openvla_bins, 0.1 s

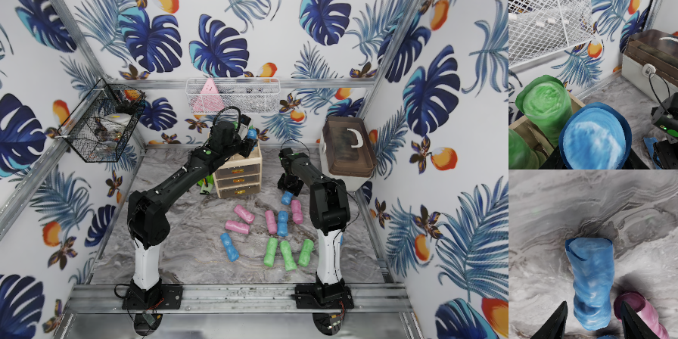R 161 107 986, 5 57 82, 88 37 -31, 53. L -13 -121 856, 56 -34 75, 79 48 -38, 42. Camera 886, 0 -62 -78

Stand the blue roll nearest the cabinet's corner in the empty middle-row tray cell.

128 128 128 128 128 128 142 128 128 128 128 128 128 116
